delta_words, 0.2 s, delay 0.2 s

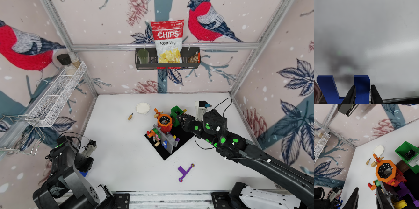R 110 515 356, -57 35 74, 69 69 21, 28. L -382 748 199, -4 100 2, 97 4 -23, 22. Camera 798, -1 76 65, 100 1 0

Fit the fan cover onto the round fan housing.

R left 5 down 4 away 8 tipaway 0 open 1 L right 61 up 28 away 31 tipaway 7 ccw 10 tipright 6 close 22
